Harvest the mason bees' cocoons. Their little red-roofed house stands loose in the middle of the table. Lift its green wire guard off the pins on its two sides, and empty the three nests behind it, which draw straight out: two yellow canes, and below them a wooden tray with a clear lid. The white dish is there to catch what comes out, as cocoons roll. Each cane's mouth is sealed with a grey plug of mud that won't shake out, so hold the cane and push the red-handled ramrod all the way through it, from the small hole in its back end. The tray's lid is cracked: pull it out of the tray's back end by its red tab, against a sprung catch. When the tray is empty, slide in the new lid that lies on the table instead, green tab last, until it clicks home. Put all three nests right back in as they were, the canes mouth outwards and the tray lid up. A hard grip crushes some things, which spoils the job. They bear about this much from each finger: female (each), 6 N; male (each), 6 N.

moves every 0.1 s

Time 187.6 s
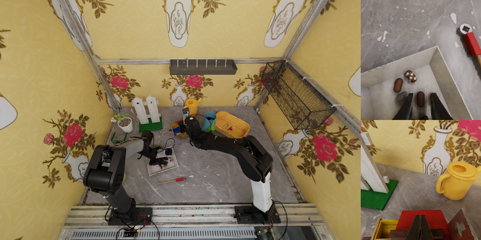C550 R502664390468532589594500534000 L477695331563577493492497400022

R506539490489499490500 L501509503
R506539490489499490500 L501509503
R506539490489499490500 L501506503
R506539490489499490500 L501505502
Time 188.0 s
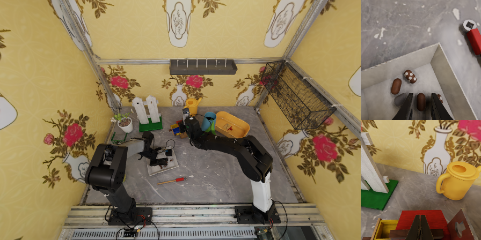C550 R502664390468532589594500534000 L477698331563577493492497400022

R506539490489499490500 L501502503
R506539490489499490500 L501500503
R506539490489499490500 L501501502
R506539490489499490500 L501500502
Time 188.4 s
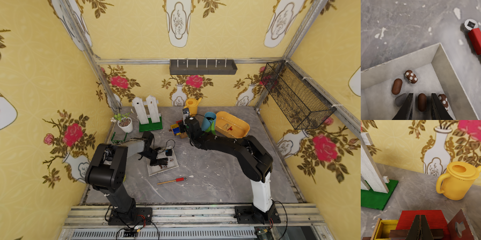C550 R502664390468532589594500534000 L477698331563577494492498400022

R506539490489499490500
R506539490489499490500
R506539490489499490500
R506539490489499490500 L500500501500500500489
